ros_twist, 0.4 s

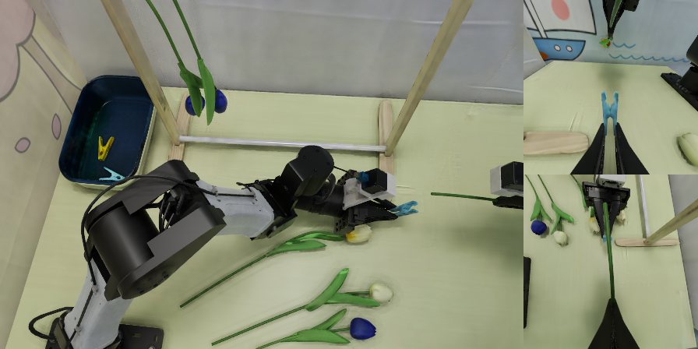R 263 -310 149, 9 53 -84, 100 -5 7, 0. L 264 -167 56, -5 -97 -25, -100 3 6, 14. Camera 60 -2 715, 36 9 -93, 10 -99 -6

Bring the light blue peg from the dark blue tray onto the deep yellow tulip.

right_twist: {linear: {x: 0.006, y: 0.016, z: -0.030}, angular: {x: 0.02, y: 0.00, z: -0.02}}
right_gripper: {position: 0.000}
left_twist: {linear: {x: -0.001, y: 0.001, z: 0.001}, angular: {x: 0.00, y: 0.01, z: -0.01}}
left_gripper: {position: 0.008}
